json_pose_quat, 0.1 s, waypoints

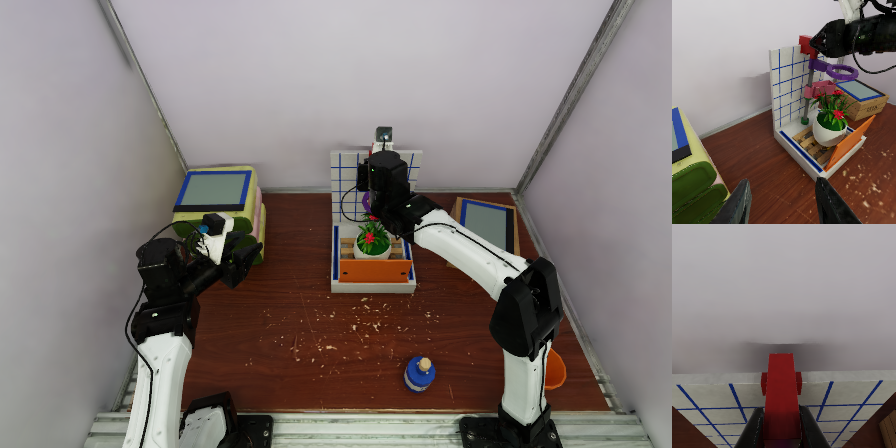R 528 -33 334, 97 0 -23, -1 -100 -1, 22. L 304 248 307, 79 -58 -21, -59 -81 0, 46. Camera -117 54 883, 63 2 -78, 1 -100 -1
{"right": {"position": [0.528, -0.033, 0.334], "rotation": [0.001, -0.785, 0.005, -0.619], "gripper": 0.022}, "left": {"position": [0.304, 0.248, 0.307], "rotation": [0.196, 0.738, -0.242, 0.599], "gripper": 0.046}}

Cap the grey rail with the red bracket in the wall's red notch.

{"right": {"position": [0.527, -0.033, 0.329], "rotation": [0.000, -0.789, 0.001, -0.615], "gripper": 0.009}, "left": {"position": [0.303, 0.248, 0.307], "rotation": [0.200, 0.738, -0.242, 0.597]}}
